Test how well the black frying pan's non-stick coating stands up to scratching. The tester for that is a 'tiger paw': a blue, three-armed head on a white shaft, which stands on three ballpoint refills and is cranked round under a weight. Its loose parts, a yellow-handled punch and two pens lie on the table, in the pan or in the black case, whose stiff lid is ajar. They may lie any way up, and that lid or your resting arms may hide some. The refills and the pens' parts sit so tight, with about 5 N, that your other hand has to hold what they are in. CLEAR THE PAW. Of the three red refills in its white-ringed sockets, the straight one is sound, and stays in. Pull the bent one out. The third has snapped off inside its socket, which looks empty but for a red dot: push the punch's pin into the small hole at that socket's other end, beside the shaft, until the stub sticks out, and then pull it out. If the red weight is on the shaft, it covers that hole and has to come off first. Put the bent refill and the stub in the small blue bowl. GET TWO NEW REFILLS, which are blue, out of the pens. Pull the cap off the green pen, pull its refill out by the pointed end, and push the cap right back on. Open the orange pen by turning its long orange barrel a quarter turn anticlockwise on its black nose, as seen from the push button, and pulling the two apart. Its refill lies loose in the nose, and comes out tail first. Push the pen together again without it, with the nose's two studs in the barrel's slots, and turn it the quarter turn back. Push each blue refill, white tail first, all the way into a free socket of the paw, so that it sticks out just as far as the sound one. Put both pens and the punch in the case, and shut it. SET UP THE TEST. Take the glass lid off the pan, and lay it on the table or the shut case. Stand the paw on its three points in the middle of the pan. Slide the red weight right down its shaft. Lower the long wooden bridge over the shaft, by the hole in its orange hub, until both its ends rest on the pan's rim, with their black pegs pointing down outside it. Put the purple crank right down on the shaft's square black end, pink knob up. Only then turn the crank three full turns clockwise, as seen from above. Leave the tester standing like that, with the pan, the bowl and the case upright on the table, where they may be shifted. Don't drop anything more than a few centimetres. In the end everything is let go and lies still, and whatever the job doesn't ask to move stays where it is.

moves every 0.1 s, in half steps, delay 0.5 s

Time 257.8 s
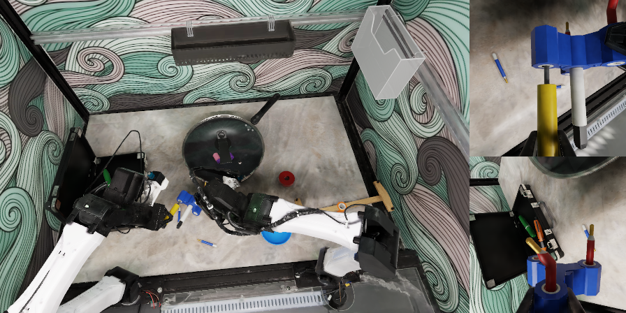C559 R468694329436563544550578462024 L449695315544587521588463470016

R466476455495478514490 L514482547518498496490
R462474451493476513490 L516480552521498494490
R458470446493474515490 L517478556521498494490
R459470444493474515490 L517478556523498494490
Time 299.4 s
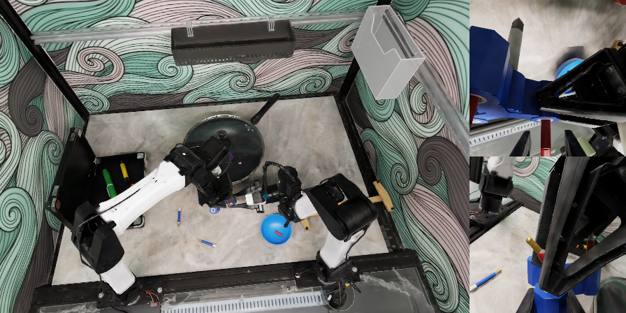C559 R490707331401506484483460590024 L492701328545588488587459528028

L502500502500500500494
hold
hold
hold
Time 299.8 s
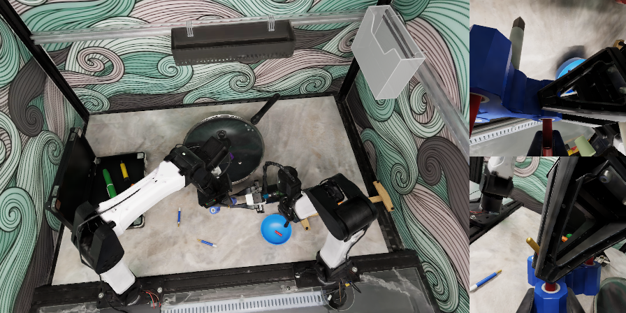C559 R490707331401506484483460590024 L492702327545589487587460528007

hold
R502504500 L502496500
R502508502496502498490 L502492496500500498494
R503518508492506495490 L503480492500502496494
R507530513489508493490 L505470486501504494494
R507530513489508493490 L505470486501504494494
R507536515487510493490 L505462484501504492494
R507538517487510491490 L506454482501504490494
R509538517487510491490 L505454484503504490494
R508536519487510493490 L505450484503504490494
R510538521489510493490 L503446484503502490494
R510534519489508493490 L503448484505502490494
R509526517492508495490 L503452488505502490494
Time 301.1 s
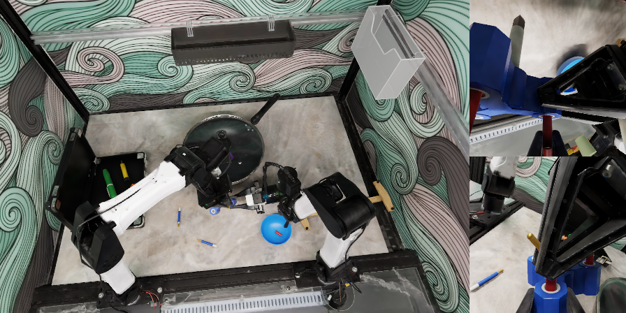C559 R490709331402506483482461590024 L491702326544589486588461528007

R507516515496504498490 L503462492507502493494
R503502510506500503490 L498484500504500500494
R503496510510500505490 L494502499
R501490508511498507490 L494504501
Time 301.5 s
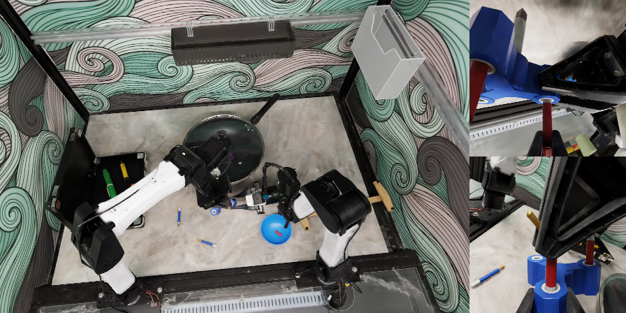C559 R491712331402507483482463591024 L491699325544588486588461528007

R501490510510500505490 L494504501
R501490510508500505490 L494504501
R501490512508502505490 L494504501
R501490512508502505490 L494504501
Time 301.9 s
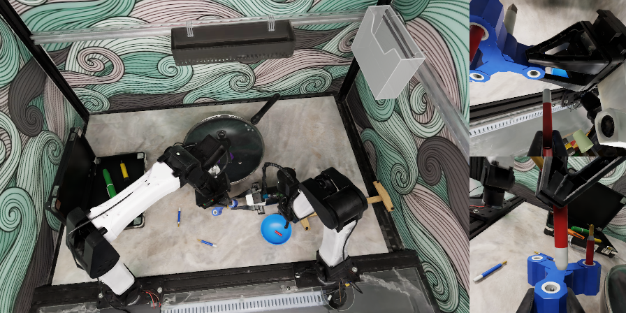C559 R491714332402507483482465592024 L491696325547587487586457527007

R501492512506502503490 L494504501
R501494512 L494504501
R501494512 L496504504
R501496510 L498502504
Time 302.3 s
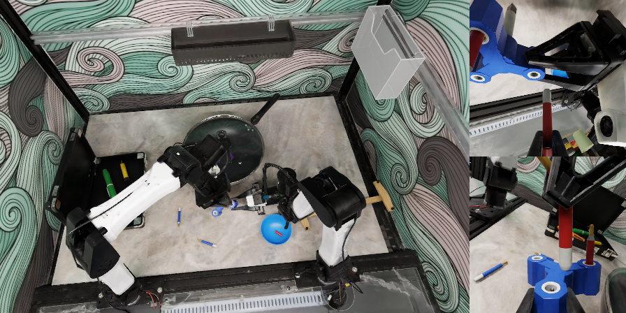C559 R491713331402506482481462591024 L491696325547587487586457527007

R500498504 L498502502
hold
hold
hold
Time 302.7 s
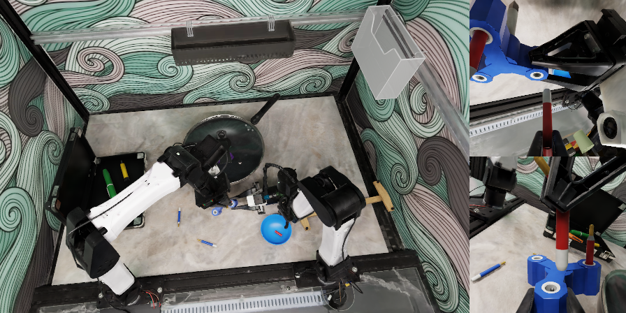C559 R491713332402506483482461590024 L491696325546588487587458527007

L500490500
L500482498
R512494503498502498490 L496466496
R525488508498506496490 L495460494
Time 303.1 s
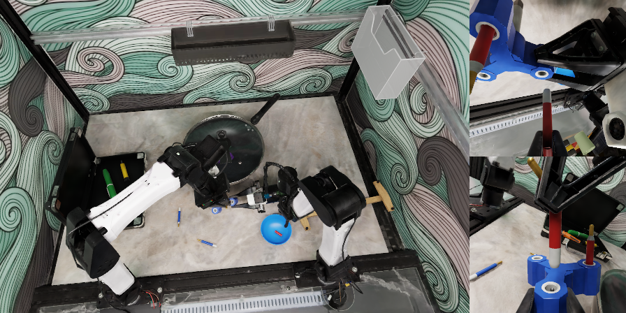C559 R491712333402505483482460590024 L490696325545588488587459527007

R549474516497510494490 L493470493
R567464518495514490490 L493484491
R573470512491512487490 L493498491496500504494
R573480510483512485490 L497502494
R571486514477510484490
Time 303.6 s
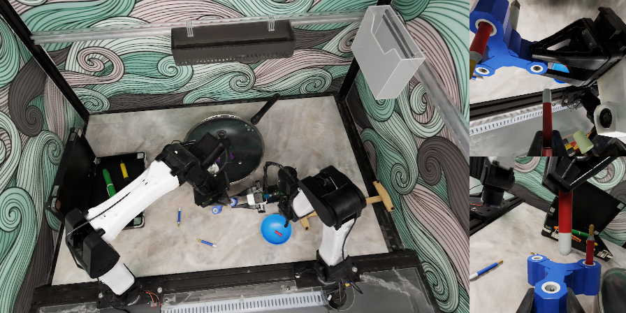C559 R493711334401507485484461591024 L491690325546588489587457526007

R571488516475510484490
R562486523475512484490 L506508499504504502494
R552484527473512486490 L514512497508506503494
R544482530475512486490 L520518498512510505494
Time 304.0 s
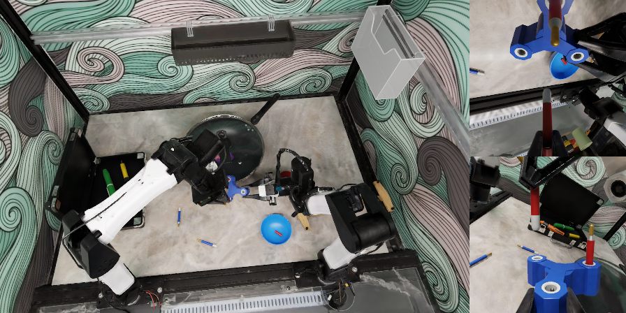C559 R504703340401510495491458590024 L490689324546588488587459527007

R536480543475514486490 L529528494516516505494
R534484553475516484490 L536538499522520506494
R531488555475518486490 L538544501526522506494
R526490544479516488490 L546556500531526509494
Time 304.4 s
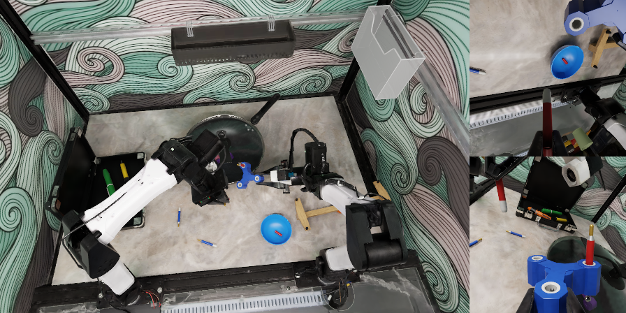C559 R514699349402518505498463593024 L490689324544589488588459526007

R521494536481512490490 L552564500535528511494
R510500519482508494490 L558568501539532511494
R505504506484504497490 L560568503543532512494
R502506496486502499490 L560566507545532512494
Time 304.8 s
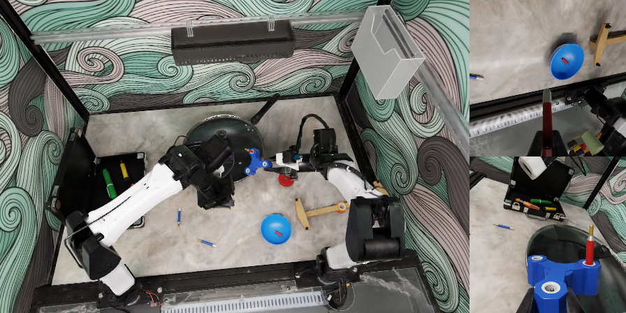C559 R520693359404526512503468595024 L495691321542590492590459514007

R502504496488502501490 L560564507545534510494
R500502498492500501490 L561564509547534510494
R500502498492500501490 L559564509547534510494
R500500498494500501490 L562564507547534510494
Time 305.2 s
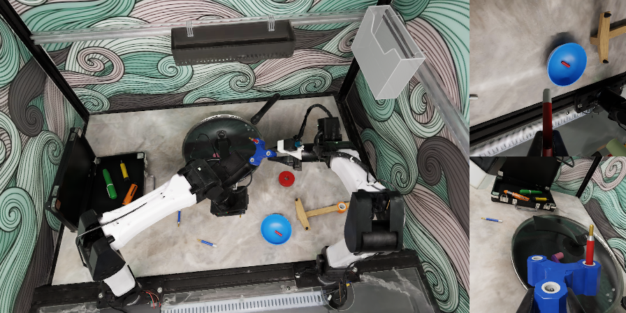C559 R522692364406531516507471595024 L504700318536593502593465490007

L562562507547534510494
L562562507547534510494
L562560507547534510494
L555564509545530510494
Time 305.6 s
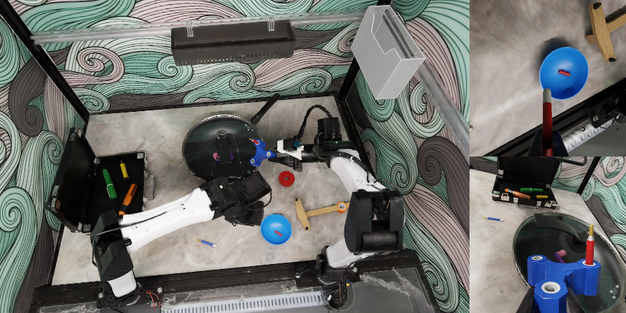C559 R522692364406532515507473596024 L512707316533594513591472470007

L551568510542528508494
L535570513532518505494
L521566514524512504494
L513558513516506501494
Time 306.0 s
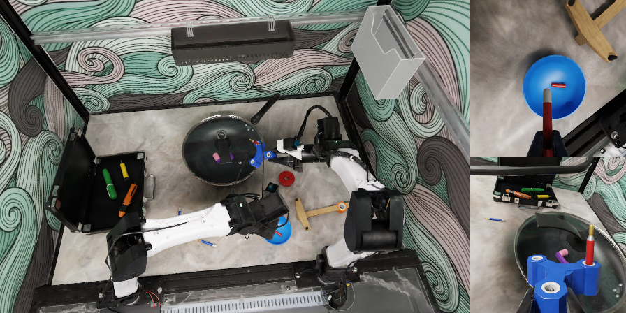C559 R522693363406532515507475597024 L523717314532591527584487447007

L511548511512504499494
L509542509508502499494
L506540504508502499494
L504538504506502501494
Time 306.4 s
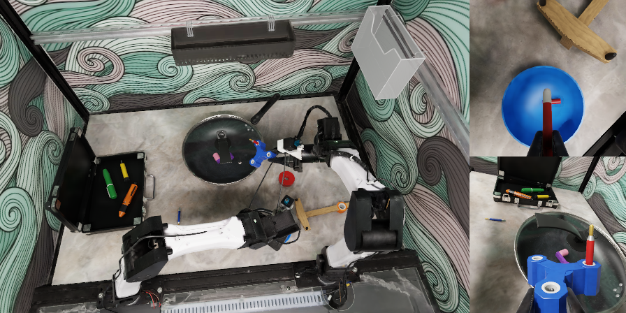C559 R522693364406532515507475597024 L527725314531588535578497438007

L500538502
L500538502
L498538502
L498536502504500502514
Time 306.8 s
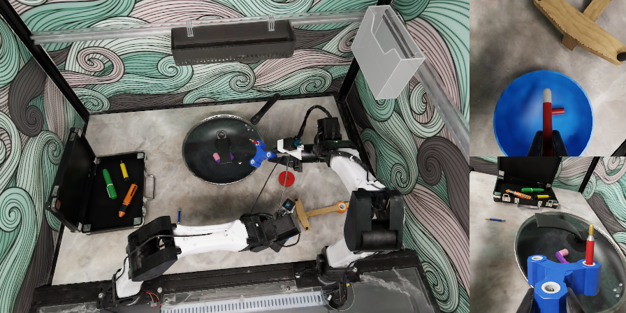C559 R522693364406532515507475597024 L529730315533587537577498437007

L498532502504500502514
L498528502504500502512
L496524502
L494524501
